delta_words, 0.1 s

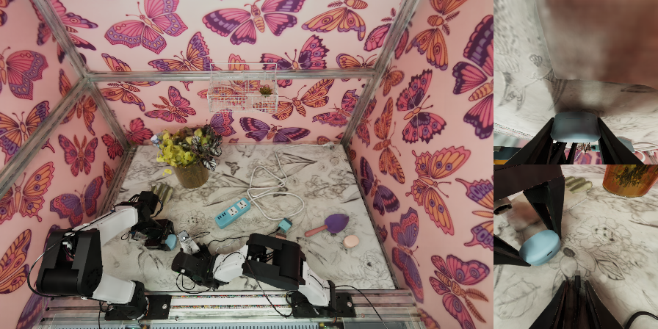R -223 875 308, -46 58 67, 82 -1 58, 26. L -303 868 329, 31 95 -4, 9 1 100, 58. Camera 888, -1 77 63, 100 1 0

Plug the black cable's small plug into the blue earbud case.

R down 2 tipright 1 close 1 L left 1 down 10 near 2 tipaway 0 close 12
